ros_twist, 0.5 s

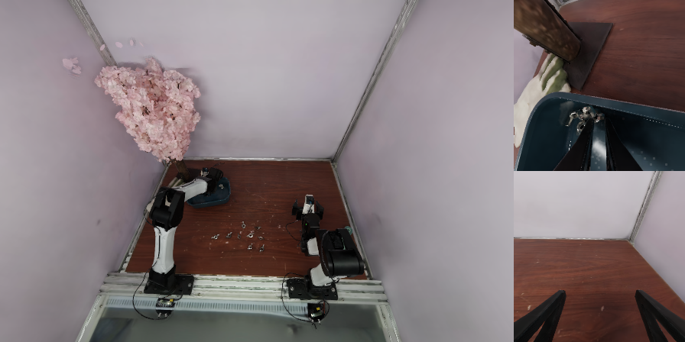R 363 -318 111, 97 -13 -22, -12 -99 7, 93. L 489 270 34, 43 53 -73, 34 -84 -41, 17. Camera -101 -86 930, 63 3 -77, 3 -100 -1

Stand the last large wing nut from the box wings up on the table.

right_twist: {linear: {x: 0.000, y: 0.000, z: 0.000}, angular: {x: 0.00, y: 0.00, z: 0.00}}
right_gripper: {position: 0.093}
left_twist: {linear: {x: 0.001, y: 0.000, z: -0.001}, angular: {x: 0.01, y: 0.00, z: -0.02}}
left_gripper: {position: 0.016}
